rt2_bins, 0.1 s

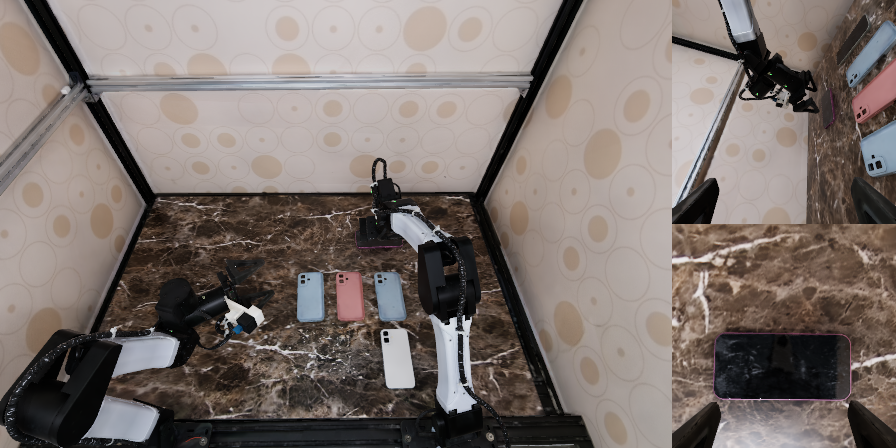R 529 -207 68, 46 -2 -89, 2 -100 3, 94. L 295 101 193, 51 -86 -1, -23 -12 -97, 94. Camera -130 -54 900, 64 -2 -77, -1 -100 1

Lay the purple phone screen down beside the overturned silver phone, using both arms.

0 128 128 128 128 128 128 1 128 128 128 128 128 128 0
